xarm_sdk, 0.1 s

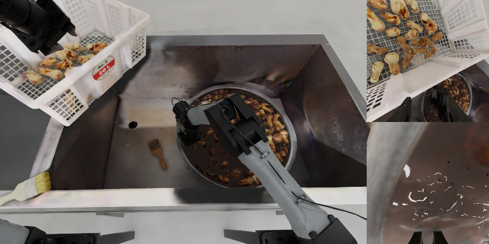R 392 -53 -280, -1 0 -100, 50 -86 0, 12. L 461 271 227, 53 -3 -84, 55 -74 38, 45. Camera 56 -4 552, 47 -2 -88, -2 -100 1
right.set_servo_cartesian([391.6, -53.0, -279.7, -179.7, 0.7, 30.3])
right.set_gripper_position(112)
left.set_servo_cartesian([460.7, 271.0, 226.8, 155.8, -22.2, 46.4])
left.set_gripper_position(416)

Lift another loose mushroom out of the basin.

right.set_servo_cartesian([400.1, -49.3, -263.8, -179.8, -0.4, 30.3])
right.set_gripper_position(86)
left.set_servo_cartesian([429.5, 237.9, 224.7, 151.8, -21.9, 47.2])
left.set_gripper_position(423)
